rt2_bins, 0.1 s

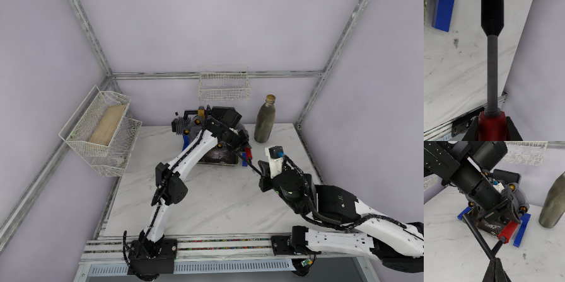R 199 -119 369, 88 32 -34, 34 -94 1, 0. L 353 -115 253, 8 -69 -72, 24 -69 69, 24. Camera -118 58 881, 64 -1 -77, -2 -100 0

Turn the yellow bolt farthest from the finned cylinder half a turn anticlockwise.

0 128 128 128 128 128 128 255 129 129 127 128 128 128 255
